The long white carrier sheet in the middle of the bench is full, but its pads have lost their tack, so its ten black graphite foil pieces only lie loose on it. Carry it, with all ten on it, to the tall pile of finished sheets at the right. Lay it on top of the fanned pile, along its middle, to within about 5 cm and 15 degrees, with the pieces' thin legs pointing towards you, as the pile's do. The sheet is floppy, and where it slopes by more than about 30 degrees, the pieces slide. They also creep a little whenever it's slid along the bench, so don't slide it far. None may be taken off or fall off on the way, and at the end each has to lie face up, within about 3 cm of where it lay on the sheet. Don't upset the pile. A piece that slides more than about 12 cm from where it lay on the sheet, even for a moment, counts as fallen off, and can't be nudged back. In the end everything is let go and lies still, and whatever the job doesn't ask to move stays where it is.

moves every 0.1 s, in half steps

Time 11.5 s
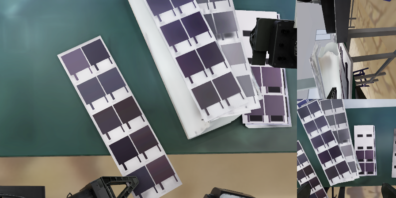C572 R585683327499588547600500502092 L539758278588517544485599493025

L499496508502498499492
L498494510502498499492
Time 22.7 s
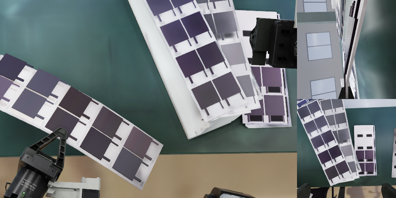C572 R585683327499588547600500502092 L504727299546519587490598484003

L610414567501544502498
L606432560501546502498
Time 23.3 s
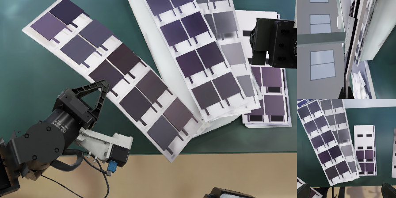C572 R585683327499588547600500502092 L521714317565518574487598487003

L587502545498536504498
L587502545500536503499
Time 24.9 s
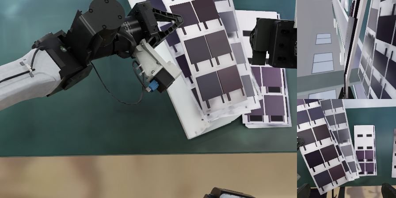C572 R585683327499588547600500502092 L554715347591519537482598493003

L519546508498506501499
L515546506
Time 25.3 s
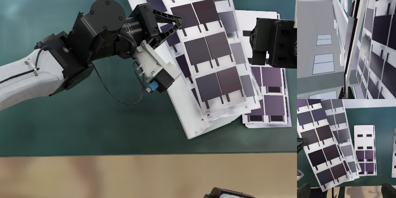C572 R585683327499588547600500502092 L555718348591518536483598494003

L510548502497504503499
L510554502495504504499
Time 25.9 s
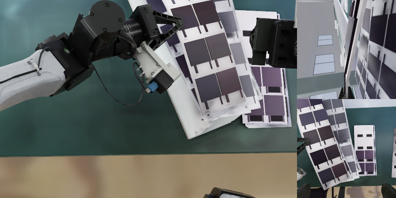C572 R585683327499588547600500502092 L555720348592517536484599494003

L507548499494502505499
L506546501494502505499
L506546498494502505499
L504546499494502505498
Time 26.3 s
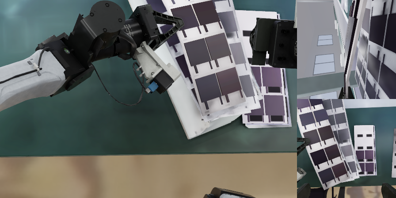C572 R585683327499588547600500502092 L555721348592517536484599494003

L506546498494502505499
L504540499494502505499
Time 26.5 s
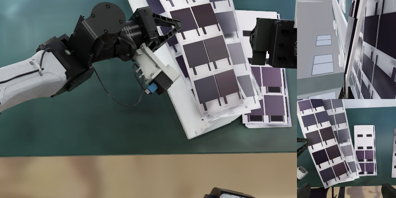C572 R585683327499588547600500502092 L555724348592519536482598493003

L504522499
L503502497
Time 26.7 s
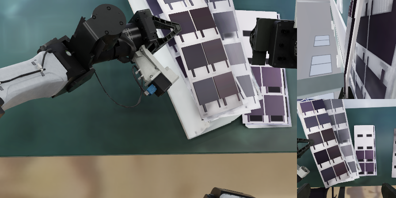C572 R585683327499588547600500502092 L555727348591520535481598492003

L502494499
L502494499
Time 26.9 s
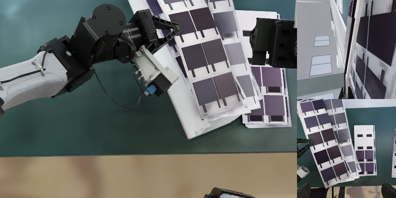C572 R585683327499588547600500502092 L555727348592520535481598492003

L503494500
L503496500
L503494500
L501496502
L501494502
L503494500
L501494502
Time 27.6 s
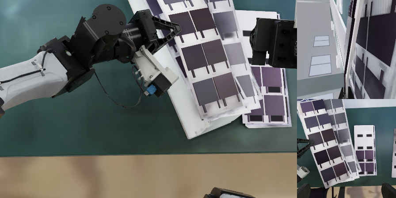C572 R585683327499588547600500502092 L555727348592520535481598491003

L501494502
L501494502
L501494502
L501494502
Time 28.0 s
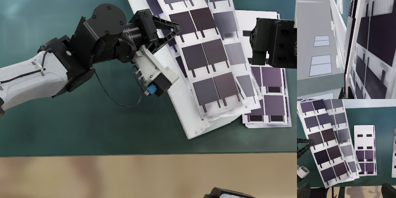C572 R585683327499588547600500502092 L556726348592520535482598492003

L500496500
hold
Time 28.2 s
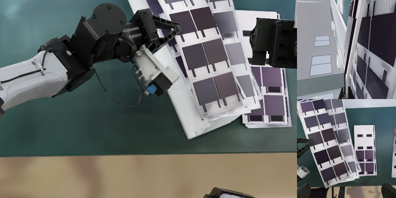C572 R585683327499588547600500502092 L556726348592520535482598492003

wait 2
L500508500
L500516500
L500516500
L500522500
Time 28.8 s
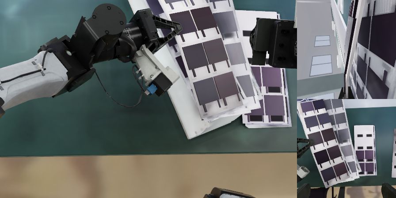C572 R585683327499588547600500502092 L556726348592520535482598492003

L500528500
L500528500
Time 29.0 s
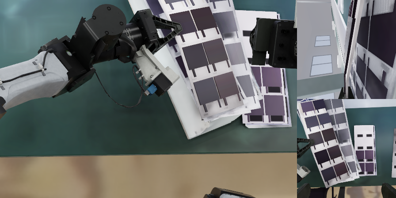C572 R585683327499588547600500502092 L556727348592519535482598492003

L499530498
L499530498
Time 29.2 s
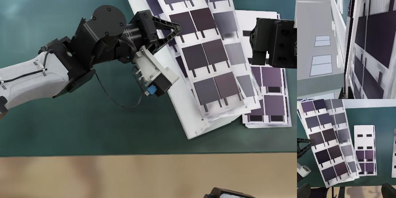C572 R585683327499588547600500502092 L556728348592519535483598492003

L499530498
L497534497
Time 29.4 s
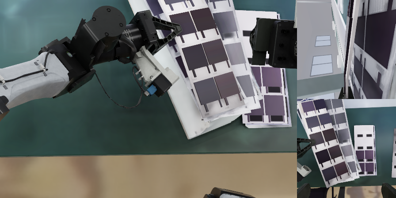C572 R585683327499588547600500502092 L556728348592519535483598493003

L497530497
L497526497
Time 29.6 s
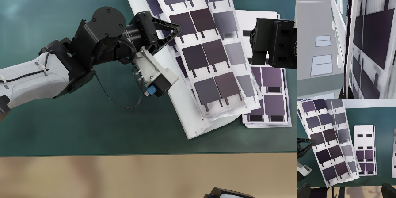C572 R585683327499588547600500502092 L556729348592519535483598493003

L497524497
L497524497
L497524497
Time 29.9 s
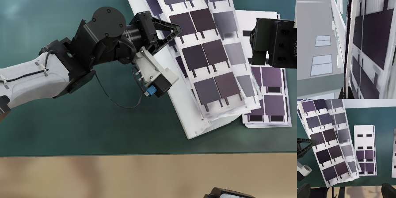C572 R585683327499588547600500502092 L556729349592519535483598493003

L497522497
L496522495
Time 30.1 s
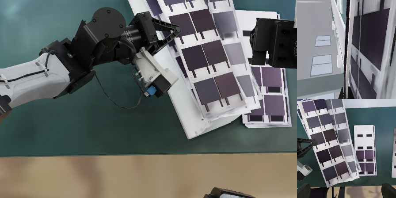C572 R585683327499588547600500502092 L556730349592519535483598493003

L496516495
L496514495
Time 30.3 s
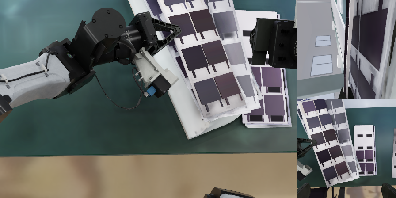C572 R585683327499588547600500502092 L556730348592519535483598493003

L496514495
L497510497
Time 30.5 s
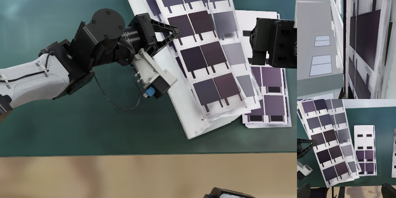C572 R585683327499588547600500502092 L556731348592520535482598492003

L499506498
hold
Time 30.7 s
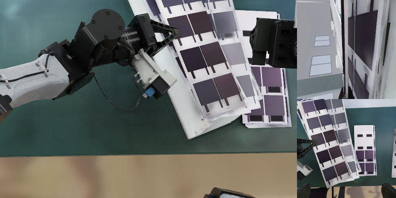C572 R585683327499588547600500502092 L556732348592520535482598492003

L499502498501500502514
L499502498501500502505
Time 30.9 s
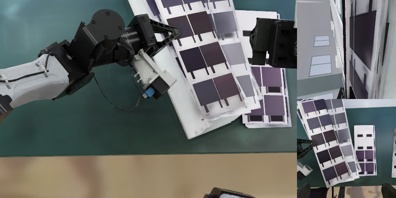C572 R585683327499588547600500502092 L556732348592520535482598492008

L496502498
L496498498
